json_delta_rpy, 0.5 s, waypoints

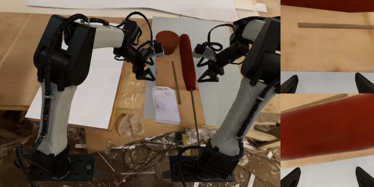R 384 -286 26, -2 56 -83, 97 -19 -15, 93. L 389 -75 24, -11 -72 -69, -99 0 16, 94. Camera -37 -11 597, 48 -2 -88, 1 -100 2

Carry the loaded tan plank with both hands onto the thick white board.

{"right": {"position": {"x": -5.0, "y": 32.7, "z": 20.0}, "rotation": {"roll": 3.7, "pitch": 7.2, "yaw": -3.5}, "grip": 1.00}, "left": {"position": {"x": -8.8, "y": -13.1, "z": 28.4}, "rotation": {"roll": -7.3, "pitch": 7.7, "yaw": -3.8}}}
